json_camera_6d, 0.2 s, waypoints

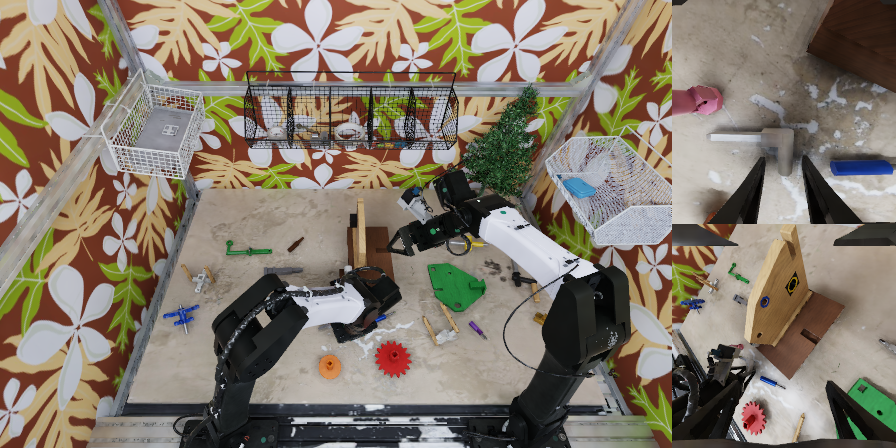R 166 47 858, -57 32 76, 74 -20 64, 91. L 32 268 896, -10 42 90, 93 -29 24, 35. Camera 874, 0 -64 -77
{"right": {"position": [0.166, 0.047, 0.858], "rotation": [-0.358, -0.926, 0.116, 0.738, -0.205, 0.643], "gripper": 0.091}, "left": {"position": [0.032, 0.268, 0.896], "rotation": [-0.363, -0.859, 0.361, 0.926, -0.289, 0.241], "gripper": 0.035}}

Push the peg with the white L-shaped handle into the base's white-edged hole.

{"right": {"position": [0.166, 0.047, 0.858], "rotation": [-0.358, -0.927, 0.116, 0.738, -0.205, 0.643], "gripper": 0.091}, "left": {"position": [0.033, 0.268, 0.896], "rotation": [-0.362, -0.859, 0.363, 0.927, -0.290, 0.238], "gripper": 0.030}}
